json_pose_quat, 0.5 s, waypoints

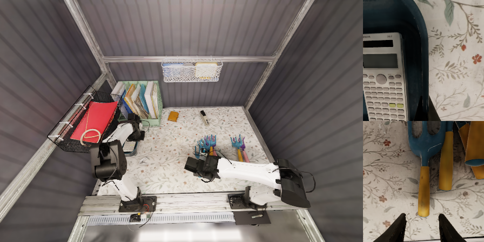R 154 -58 79, 31 -2 -95, -12 -99 -2, 43. L 381 365 67, 21 13 -97, -1 -99 -13, 2. Camera -50 59 796, 63 -1 -78, -2 -100 -1
{"right": {"position": [0.154, -0.058, 0.079], "rotation": [0.000, 0.986, -0.063, 0.157], "gripper": 0.043}, "left": {"position": [0.381, 0.365, 0.067], "rotation": [0.065, -0.992, 0.013, -0.104], "gripper": 0.002}}

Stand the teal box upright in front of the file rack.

{"right": {"position": [0.156, -0.059, 0.076], "rotation": [0.014, 0.984, -0.060, 0.169], "gripper": 0.042}, "left": {"position": [0.389, 0.369, 0.068], "rotation": [0.069, -0.990, 0.013, -0.122], "gripper": 0.000}}
